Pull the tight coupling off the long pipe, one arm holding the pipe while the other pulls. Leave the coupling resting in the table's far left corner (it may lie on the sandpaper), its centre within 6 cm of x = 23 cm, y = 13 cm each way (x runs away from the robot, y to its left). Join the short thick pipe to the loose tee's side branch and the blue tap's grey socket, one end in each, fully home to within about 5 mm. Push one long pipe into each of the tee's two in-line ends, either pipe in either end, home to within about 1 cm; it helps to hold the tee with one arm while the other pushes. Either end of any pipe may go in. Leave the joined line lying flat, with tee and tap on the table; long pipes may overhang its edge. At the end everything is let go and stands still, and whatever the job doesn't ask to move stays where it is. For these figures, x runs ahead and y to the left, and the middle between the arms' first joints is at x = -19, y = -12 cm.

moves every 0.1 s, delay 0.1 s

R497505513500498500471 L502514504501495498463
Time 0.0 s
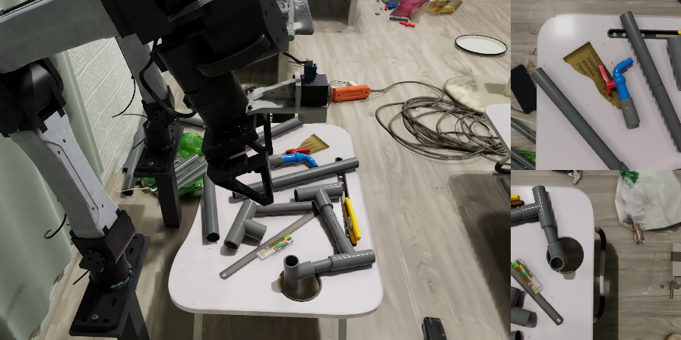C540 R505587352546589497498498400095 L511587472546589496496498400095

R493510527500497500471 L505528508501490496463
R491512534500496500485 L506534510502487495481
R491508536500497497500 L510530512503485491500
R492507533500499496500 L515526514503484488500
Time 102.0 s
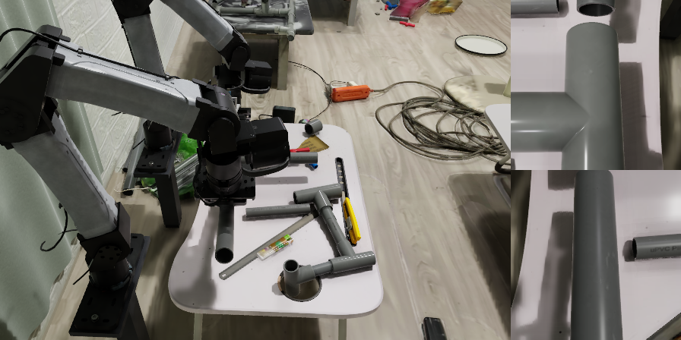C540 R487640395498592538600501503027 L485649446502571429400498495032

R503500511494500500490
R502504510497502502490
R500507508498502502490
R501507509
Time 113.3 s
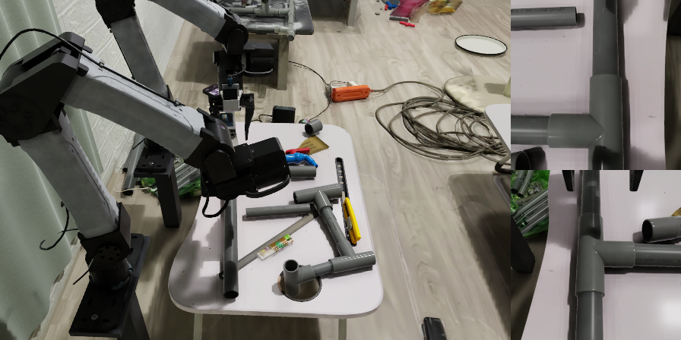C540 R488636414498559581600498503055 L488639447507575434400502492055

R511503494488527505500 L507489512509476508500
R516507494488531503500 L513492513510473507500
R522507493489533502500 L518492514511472505500
R527505493490535499500 L521492514512472503500
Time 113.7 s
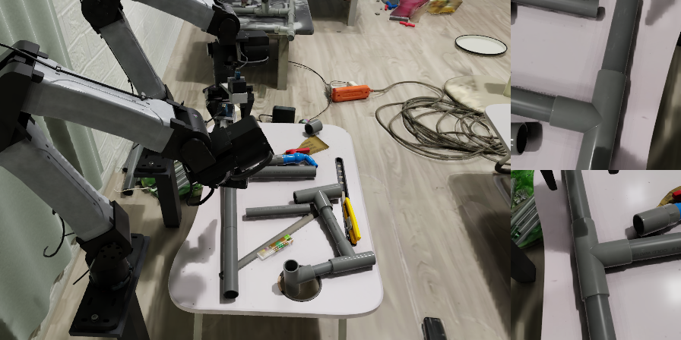C540 R486634415508563577599506485057 L488636449513579440405493470055

R530502493491536498500 L522493515512471502500
R532501493491537497500 L524492516512471501500
R534498492492538496500 L525491516512470501500
R534497491492539495500 L526490516513470501500
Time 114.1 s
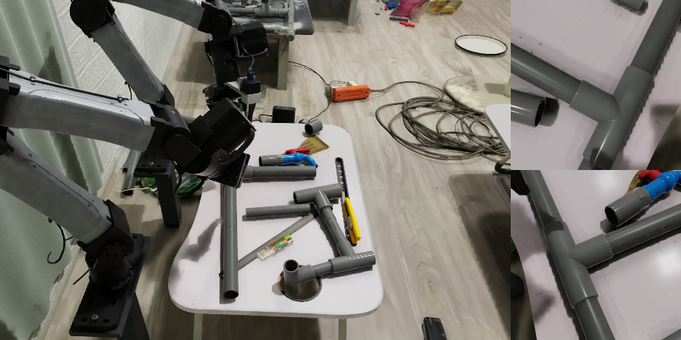C540 R488635417523568570592509462057 L491636450519585452416489447055

R535496489493540495500 L527488517513469500500
R535494488493541494500 L529487518513469498500
R536492488494541493500 L529486519513469497500
R536489488494541492500 L529488516512469498500
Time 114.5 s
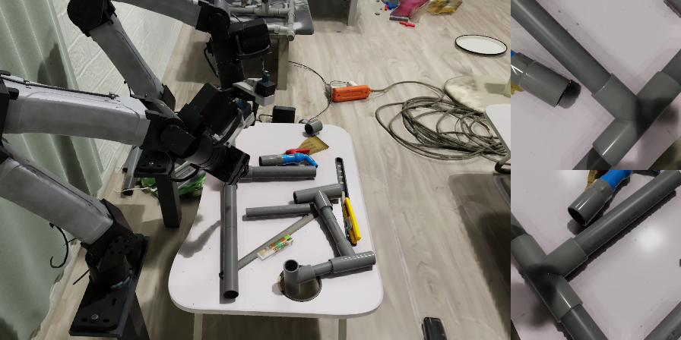C540 R491636418537573557579509439057 L494636452522591466433489426055

R538485489495542491500 L530490514511469499500
R537481489496534489500 L530495511510469502500
R533480487498526488500 L530498510509469503500
R528482485498519488500 L530498508508469503500
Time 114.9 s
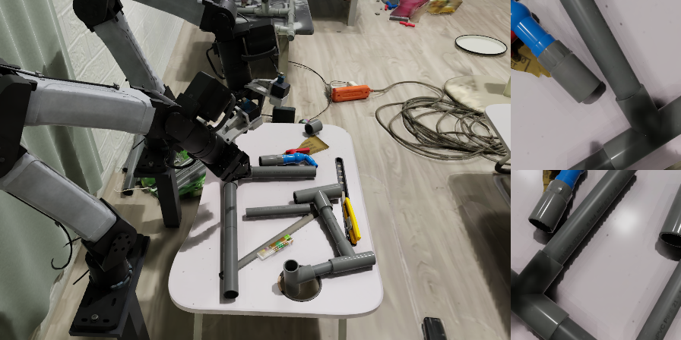C540 R494637419547577543561506421057 L499637454521596480455491411055

R524483488498514488500 L530498507507469502500
R522482490498511489500 L529498506507469502500
R521483491498510489500 L528499505507470502500
R519483493498508489500 L522496505506478499500
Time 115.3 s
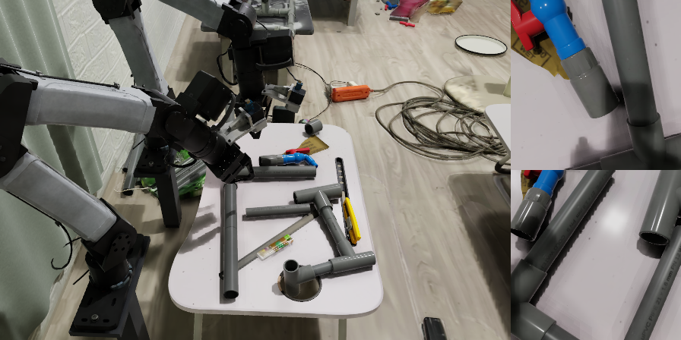C540 R496637417551577539555505417057 L504640453514598489481492402055

R517486493498507490500 L520496505506479499500
R512490494498506493500 L519495505506481499500
R508493494498504495500 L521496504506482500500
R505496496499503497500 L517495505505487499500
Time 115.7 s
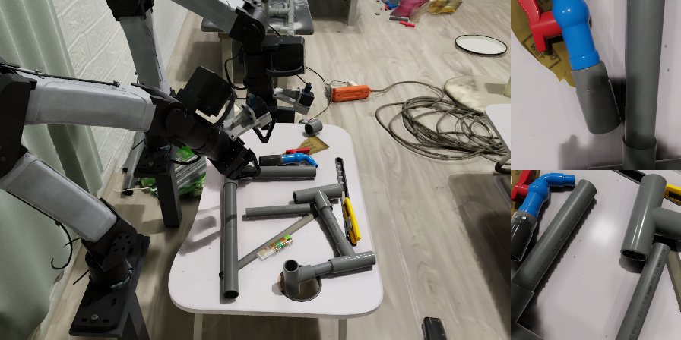C540 R499634416558573535551501414057 L507642453509599494501494400055

R502498497 L516495505505487499500
L515495505505487499500
L517497504506486500500
R499502500 L516498504506487500500
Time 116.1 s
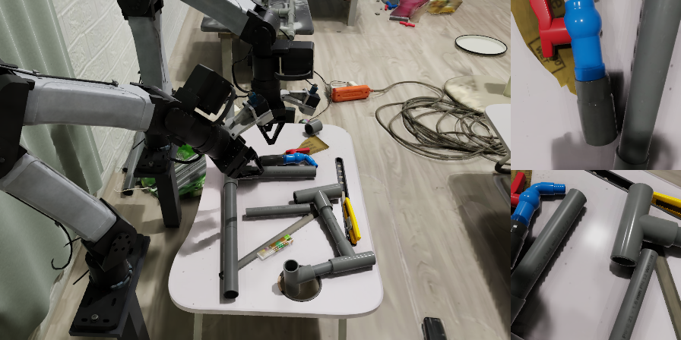C540 R501632415561572534549499413057 L509643452505600496514495401055

R499502500 L514496505506490498500
R499502500 L512493506505494497500
R499502500 L510492506505497496500
R499502500 L511492506505498495500
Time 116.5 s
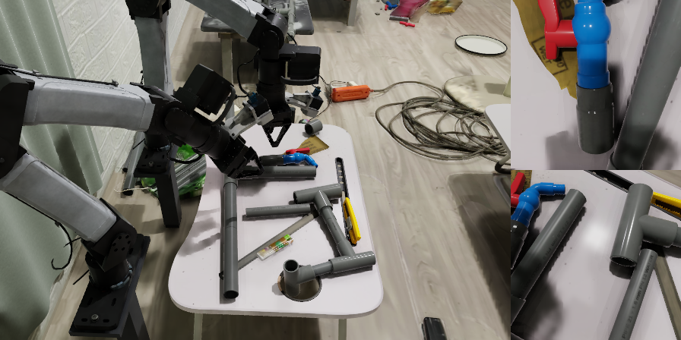C540 R501632415561572534549499413057 L510644452502600497522497403055

R499502500 L510493506505499495500
R499502500 L510494506505499495500
R499502500 L509494505504500496500
R499502500 L507495503502500497500
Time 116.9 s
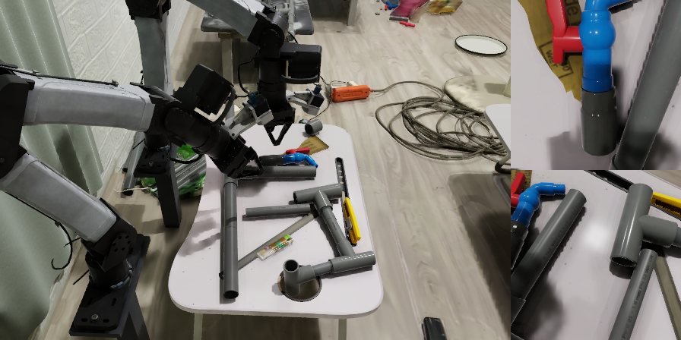C540 R501632415561572534549499413057 L511643453503600500523499403055

R499502500 L505497502
R499502500 L502499501
hold
hold
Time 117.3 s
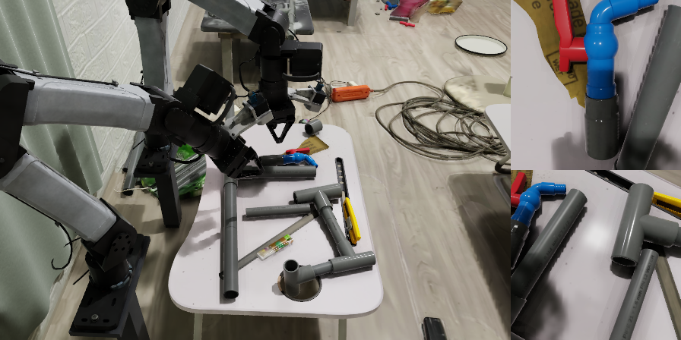C540 R500632416561572534549499413057 L513642453505600502523500403055

hold
L503513500498500507490
L505526500496499515490
L505535499495499520494
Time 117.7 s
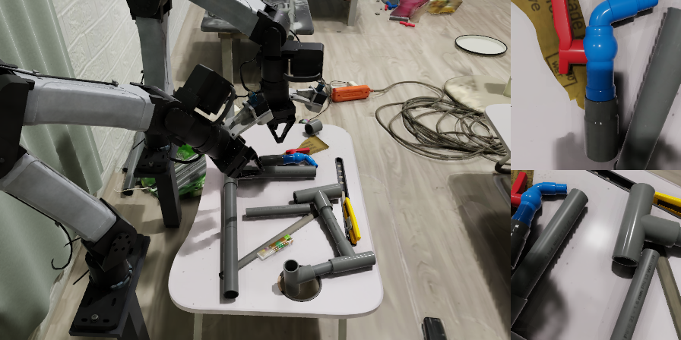C540 R500632416561572534549499413057 L514643453503600502523501403049

L499537500494499522500
L494521499495500515500
L492513497495501510500
L491511497496501507500
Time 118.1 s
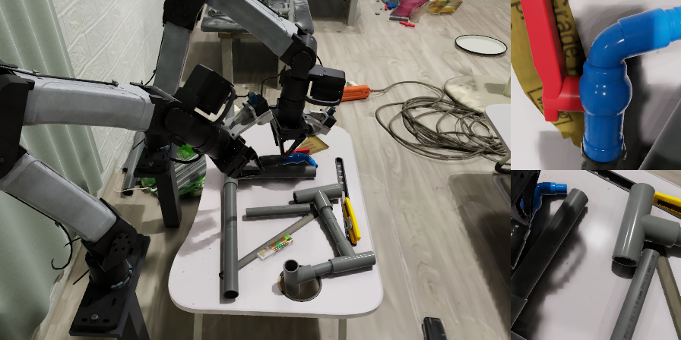C540 R500632416561572534549499413057 L516654454486599499525503403046

L492514498497501506500
L492518499497500506500
L493514499497500504500
L490513499497500504500
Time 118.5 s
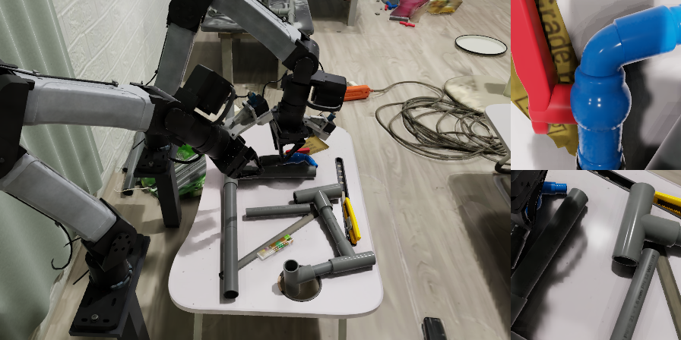C540 R500633416561572534549499413057 L516657453484599498524502403046

L488513499498500504500
L488512499498500504500
L487511499498500504500
L485511498498500504500
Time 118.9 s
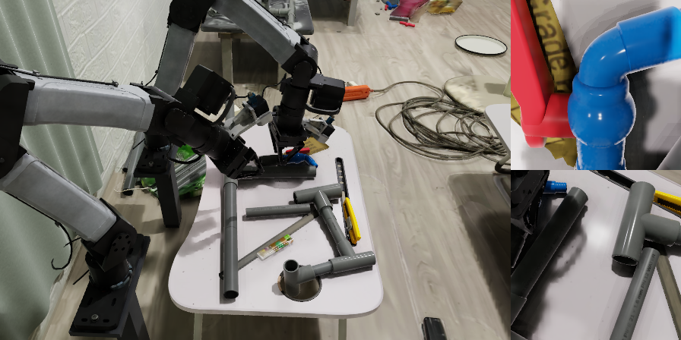C540 R500633416561572534549499413057 L516659453484599498524502403046

L483510497498500504500
L483509497498500504500
L487505497498500503500
L490503497498499502500
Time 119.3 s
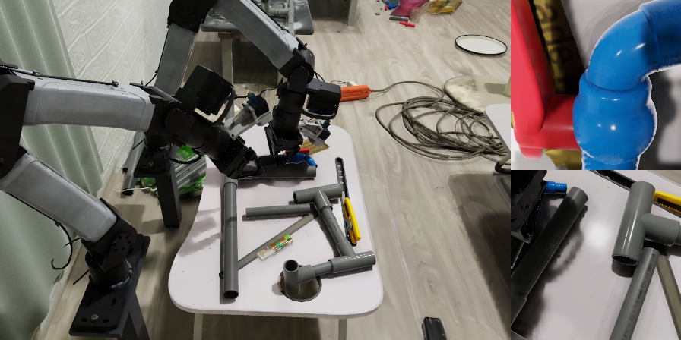C540 R500633416561572534549499413057 L513662454482598498524502403046

L491501497
L491501497498499502500
L491500497498499502500
L491500497498499502500
